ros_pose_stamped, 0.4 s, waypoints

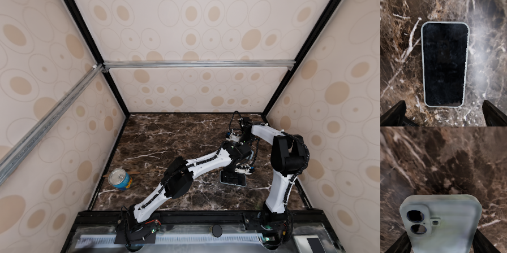R 398 -274 24, 6 2 -100, 84 -54 3, 74. L 210 -163 69, -3 -21 -98, -99 14 0, 93. Camera -60 61 798, 64 -1 -77, -1 -100 1
right_pose: {position: {x: 0.3985, y: -0.2744, z: 0.0238}, orientation: {x: 0.877, y: 0.479, z: 0.030, w: 0.003}}
right_gripper: {position: 0.0738}
left_pose: {position: {x: 0.2102, y: -0.1627, z: 0.0688}, orientation: {x: 0.653, y: -0.750, z: 0.070, w: 0.080}}
left_gripper: {position: 0.0935}

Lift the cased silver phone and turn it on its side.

right_pose: {position: {x: 0.3846, y: -0.2808, z: 0.0188}, orientation: {x: 0.873, y: 0.487, z: -0.004, w: -0.002}}
right_gripper: {position: 0.0324}
left_pose: {position: {x: 0.2086, y: -0.1584, z: 0.0600}, orientation: {x: 0.651, y: -0.753, z: 0.053, w: 0.073}}
left_gripper: {position: 0.0946}
